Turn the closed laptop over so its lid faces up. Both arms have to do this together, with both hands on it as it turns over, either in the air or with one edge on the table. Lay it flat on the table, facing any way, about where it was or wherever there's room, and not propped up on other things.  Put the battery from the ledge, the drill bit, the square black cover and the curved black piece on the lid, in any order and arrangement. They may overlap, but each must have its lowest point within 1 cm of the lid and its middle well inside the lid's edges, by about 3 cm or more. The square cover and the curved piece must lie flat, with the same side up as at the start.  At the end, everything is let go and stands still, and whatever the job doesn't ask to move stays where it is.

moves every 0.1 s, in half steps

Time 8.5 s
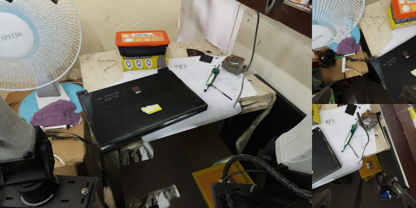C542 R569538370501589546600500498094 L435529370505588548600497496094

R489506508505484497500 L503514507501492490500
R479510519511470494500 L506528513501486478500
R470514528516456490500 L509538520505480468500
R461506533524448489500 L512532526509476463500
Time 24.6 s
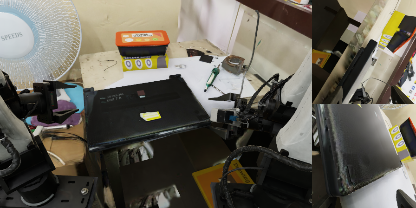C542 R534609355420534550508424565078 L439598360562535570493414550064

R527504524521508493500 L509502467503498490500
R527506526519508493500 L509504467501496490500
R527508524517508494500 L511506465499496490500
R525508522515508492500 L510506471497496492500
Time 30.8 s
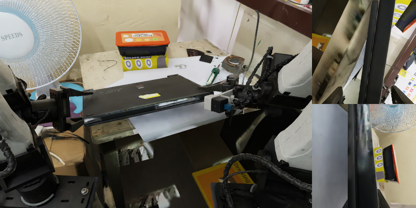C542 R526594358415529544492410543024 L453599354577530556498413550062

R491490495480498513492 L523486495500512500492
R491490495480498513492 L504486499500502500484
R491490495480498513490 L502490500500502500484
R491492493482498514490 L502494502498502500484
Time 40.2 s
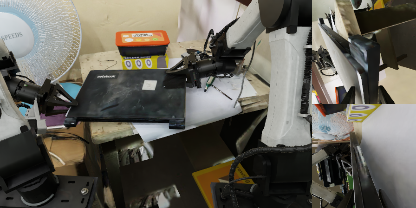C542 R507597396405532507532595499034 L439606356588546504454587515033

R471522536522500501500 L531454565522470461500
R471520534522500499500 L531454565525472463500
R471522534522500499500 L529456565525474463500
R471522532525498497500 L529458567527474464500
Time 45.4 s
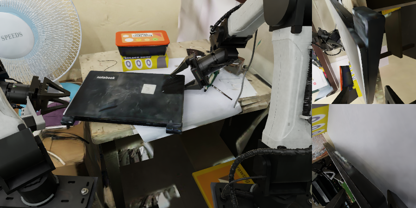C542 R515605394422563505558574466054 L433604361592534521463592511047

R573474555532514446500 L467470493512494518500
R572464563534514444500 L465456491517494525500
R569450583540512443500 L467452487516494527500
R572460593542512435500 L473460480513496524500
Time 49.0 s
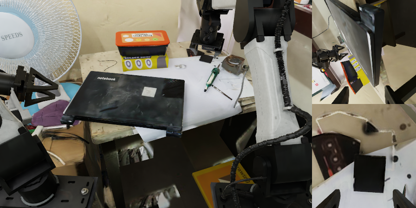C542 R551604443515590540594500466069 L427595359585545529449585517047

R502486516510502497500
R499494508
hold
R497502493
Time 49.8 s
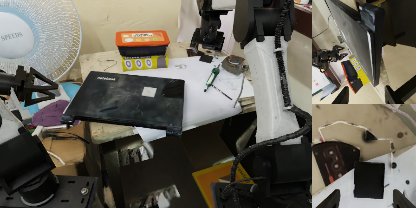C542 R552604445517589543594499465069 L427595359585544529450585518047

R498494498
R498492498
R498494498
R498494498
R498492500
R498490500
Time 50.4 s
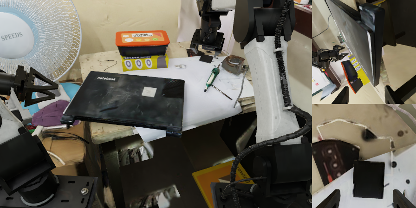C542 R552604444517589542594499465069 L427595359585544529450585518047

R498490502
R503502496497502504500
R505512495495506505500
R505518493493506505500
R507522495493506505500
R506528499493504503500
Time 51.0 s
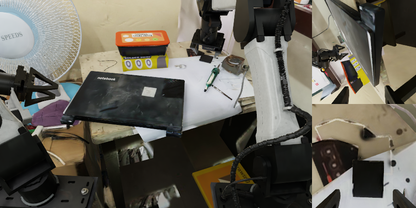C542 R552604444517589542593500463069 L427595359585544529450585518047

R506532503493502503500
R504532503493500503500
R504536503493500503500
R504540503493500503500
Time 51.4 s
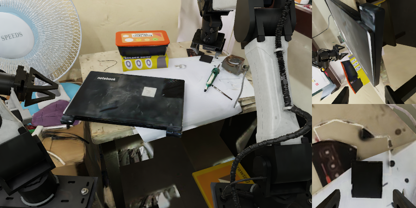C542 R553604444516589542593501462069 L427595359585544529450585518047

R502542502494500501500
R502546502494500501500
R502546502494500501500
R502546502494500501500
R502546502494500501500
R502546502494500501500
R502542502
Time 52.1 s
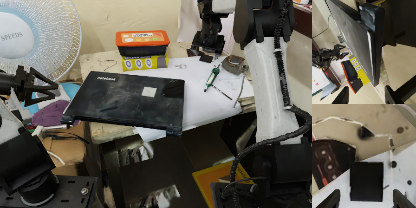C542 R553608444516590540593500462069 L427595359585544529450585518047

R502528502
R499508504
hold
hold
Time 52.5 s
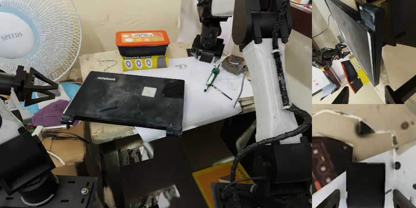C542 R553610444516591539593500462069 L427595359585544529450585518047

hold
hold
hold
hold
R500500498500500500495
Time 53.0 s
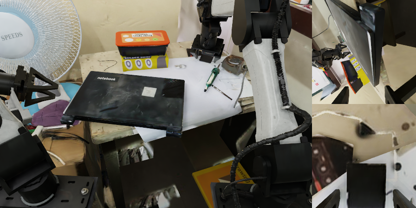C542 R553610444516590540593500462068 L427595359585544529450585518047

R500500498500500500495
R500500498500500500495
R500500498500500500495
R500500498500500500495
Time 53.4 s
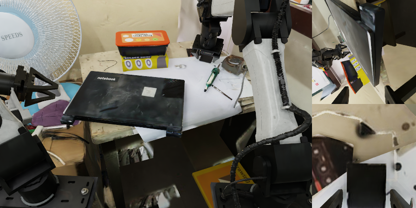C542 R553610444516590540593500462061 L427595359585544529450585518047

R500500498500500500495
R500500498500500500495
R500500498500500500495
R500500498500500500495
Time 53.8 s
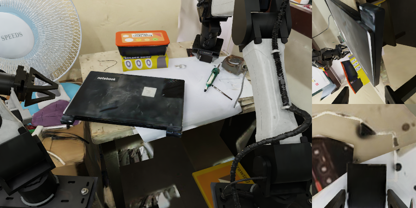C542 R553610444516590540593501462054 L427595359585544529450585518047

R500500498500500500495
R501500496498500500495
R501500496498500500495
R500500498498500500495
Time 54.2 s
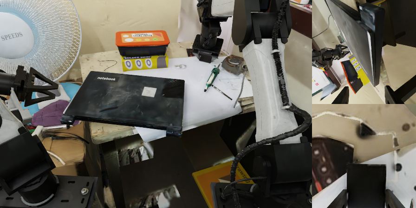C542 R553610444516590540593501462049 L427595359585544529450585518047

R500500498500500500495
R500500498500500500495
R500490498498500500508
R500478498
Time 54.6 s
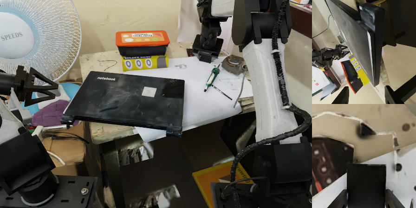C542 R553610444516590540593501462049 L427595359585544529450585518047

R500472498
R500466498
R500454502
R499446504
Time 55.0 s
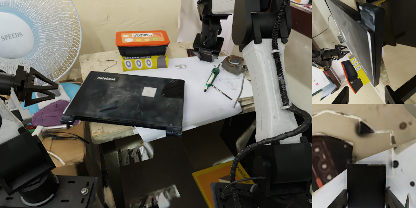C542 R553608444516591538593500462049 L427595359585544529450585518047

R499450504
R500462502
R500474498
R500474500
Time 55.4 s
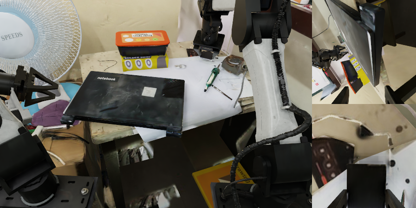C542 R553606443516591538593500462049 L427595359585544529450585518047

R499474504
R499472506
R499474506
R499480504
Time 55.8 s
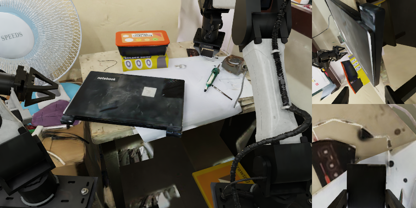C542 R553604444516591539593500462049 L427595359585544529450585517047

R500490500
R500492500
R500492502
R500492502
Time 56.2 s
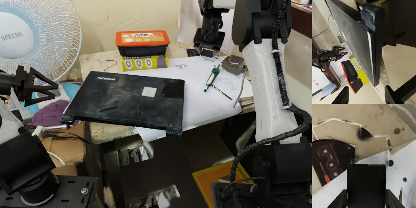C542 R553604444516591538593500462049 L427595359585544529450585517047

R500492502
R500492502
R500492502
R500492502
R500492502
R500492502
R500492502
R478472485
R454454465502498500500
R430434441500496500500
R406428424498494500500
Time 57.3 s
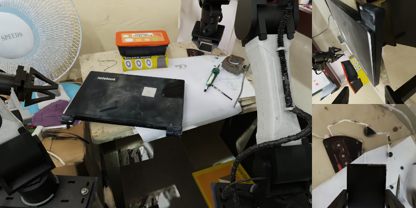C542 R547594440514590542593503463049 L427595359585544529450585517047

R395436414496492497500
R402450407495492495500
R425472415493496493500
R444486425493500493500
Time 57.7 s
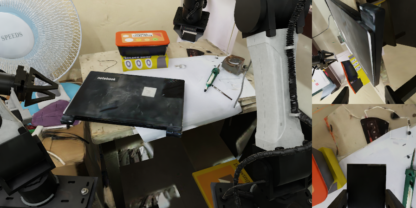C542 R528580429508589545596506471049 L427595359585544529450585517047

R455494433493502491500
R475506450493504491500
R469508449493502491500
R461508446495500491500
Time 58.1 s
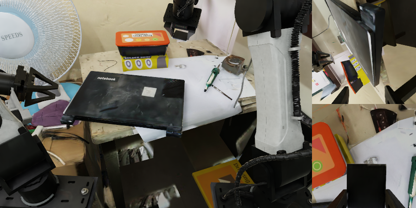C542 R520576422507589546596507473049 L427595359585544529450585517047

R451506436495498491500
R461508448495498491500
R461512450497498492500
R461520448497500490500
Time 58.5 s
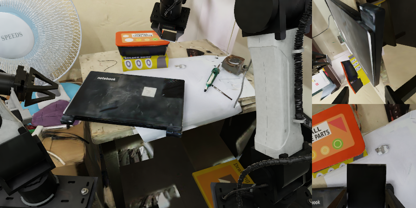C542 R509574414504589546597508477049 L427595359585544529450585517047

R454524441497498490500
R462522454497498492500
R460524454499498492500
R460528454499498492500
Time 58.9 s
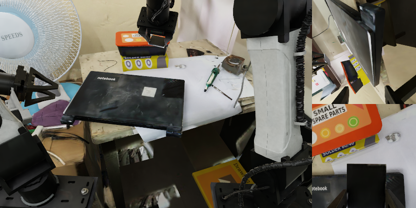C542 R500575406502589545598507481049 L427595359585544529450585517047

R453534447499498492500
R461530462501498492500
R457532462503498492500
R459536462503498492500
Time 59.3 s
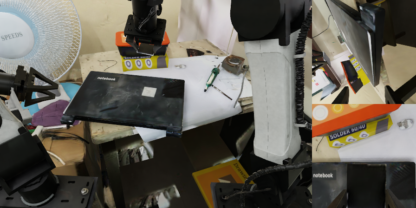C542 R491578398501590544599506485049 L427595359585544529450585517047

R452542455503496492500
R463536464503496492500
R462542466503496492500
R462550468505496493500
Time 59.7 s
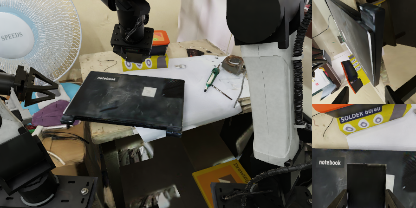C542 R483581390499590544599506490049 L427595359585544529450585517047

R464554469503496492500
R465564465501494490500
R464570469501494490500
R475580474502496488500
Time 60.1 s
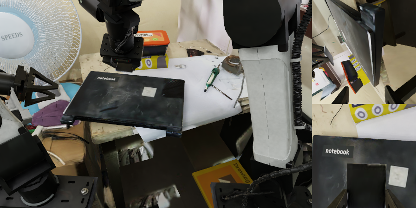C542 R475585384495590544600507496049 L427595359585544529450585517047

R480588481500496488500
R493590491500500486500
R502590498500502486500
R508590499498502484500
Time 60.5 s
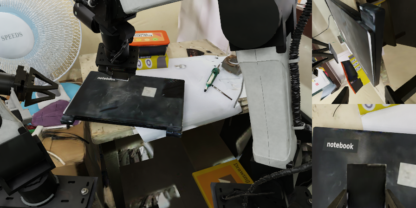C542 R473590382494589544600508497049 L427595359585544529450585517047

R512586498498502484500
R512580498498502484500
R513576496498502484500
R512574498498502484500
